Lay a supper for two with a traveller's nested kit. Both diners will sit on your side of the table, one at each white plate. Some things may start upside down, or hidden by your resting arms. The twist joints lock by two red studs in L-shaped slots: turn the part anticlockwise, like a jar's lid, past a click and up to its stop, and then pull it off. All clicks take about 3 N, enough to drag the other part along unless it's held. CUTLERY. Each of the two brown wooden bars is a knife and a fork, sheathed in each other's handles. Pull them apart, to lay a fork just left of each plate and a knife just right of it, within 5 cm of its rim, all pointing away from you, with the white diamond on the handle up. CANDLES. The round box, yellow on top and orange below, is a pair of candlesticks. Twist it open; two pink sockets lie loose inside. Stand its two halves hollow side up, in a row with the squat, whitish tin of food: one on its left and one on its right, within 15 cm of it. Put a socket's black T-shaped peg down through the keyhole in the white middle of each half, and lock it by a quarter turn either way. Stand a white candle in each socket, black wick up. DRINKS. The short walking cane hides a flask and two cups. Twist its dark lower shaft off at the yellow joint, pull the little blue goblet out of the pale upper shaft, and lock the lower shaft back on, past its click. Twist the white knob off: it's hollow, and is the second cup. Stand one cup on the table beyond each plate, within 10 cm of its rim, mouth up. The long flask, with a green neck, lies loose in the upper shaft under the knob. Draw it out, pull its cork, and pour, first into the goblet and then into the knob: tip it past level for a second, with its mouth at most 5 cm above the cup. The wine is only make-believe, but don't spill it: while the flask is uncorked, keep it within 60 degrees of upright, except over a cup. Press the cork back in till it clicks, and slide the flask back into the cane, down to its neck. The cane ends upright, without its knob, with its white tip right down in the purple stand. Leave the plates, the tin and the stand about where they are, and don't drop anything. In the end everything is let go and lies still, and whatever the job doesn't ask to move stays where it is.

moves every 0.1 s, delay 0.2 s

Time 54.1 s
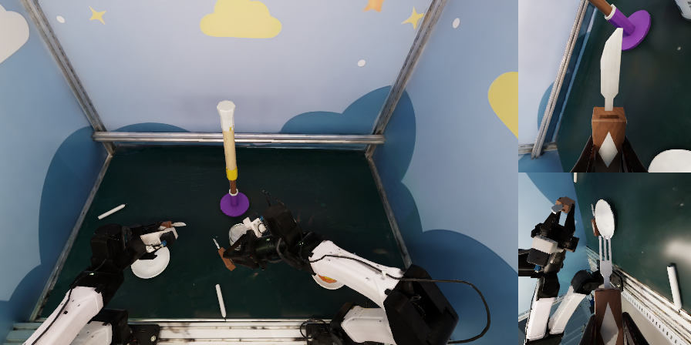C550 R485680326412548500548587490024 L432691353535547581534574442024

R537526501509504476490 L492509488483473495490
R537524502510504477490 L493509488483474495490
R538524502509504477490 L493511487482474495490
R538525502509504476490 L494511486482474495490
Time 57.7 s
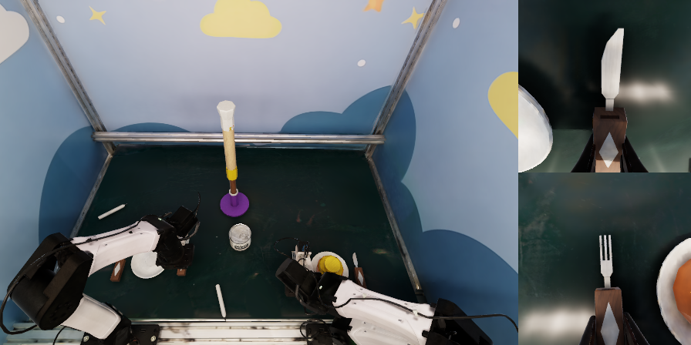C550 R536715326493584554600506502024 L445717334503600504600497499024

R512506498499502493490 L488507486495499506490
R511505497499501494490 L489506488496499505490
R509504497499501495490 L491504492497500504490
R506503497499501496490 L494501495498500503490
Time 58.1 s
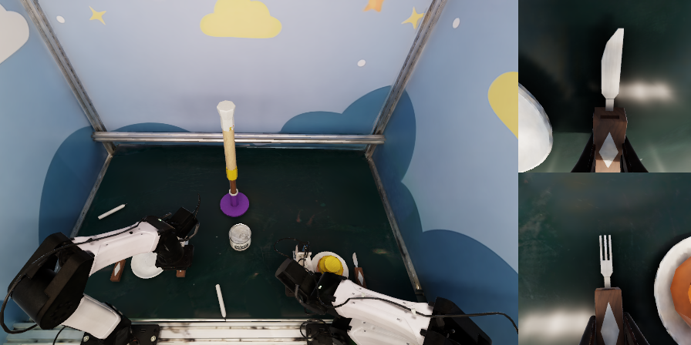C550 R537716326496584554600503501024 L444719332502600502600498500024

R504502498499500497490 L496500497
R502501498 L498500498
hold
hold
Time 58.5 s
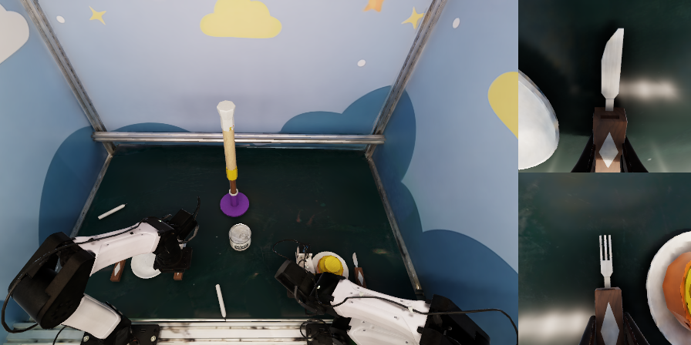C550 R539716326500584554600500501024 L442719331499600501600501500024

R499499501
R498498501
R498498501
R498499501
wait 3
R499499501500500501523 L500500501500500500523
R499499501500500501523 L500500500500500500523
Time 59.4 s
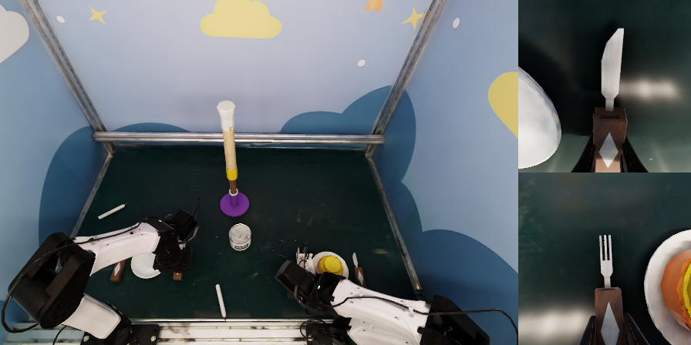C550 R539716325500585553600500501024 L442719331499600501600501500024

R498499501500500501517 L500500500500500500516
hold
hold
hold
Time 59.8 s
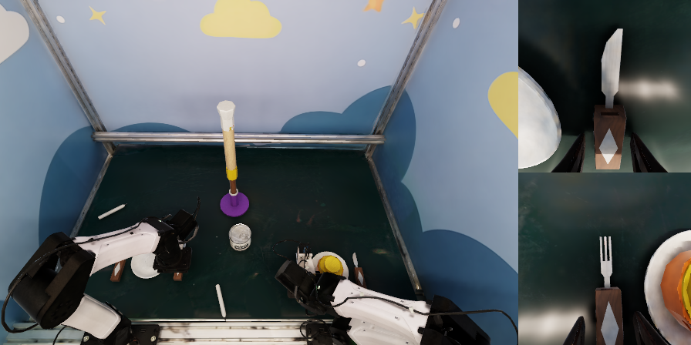C550 R539716325500584554600500501045 L442719331499600500600501500045

R499494500 L500497500
R498489500 L500495500
R499474498499499500500 L500490499
R501463496497499500500 L500486499499500500500
R503470495496499499500 L501486501
R510476492496493501500 L501480503
R517481490495487502500 L501477502501500499500
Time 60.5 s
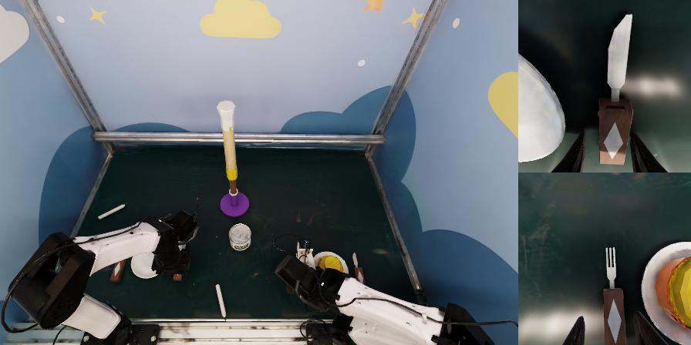C550 R536705327495583556600505501045 L441718329497600497600503500045

R514478490496482507500 L501475501
R503479489497476509500 L500476500500500500500
R503477493502473508500 L501476501501500499500
R507475499507472506500 L502474503
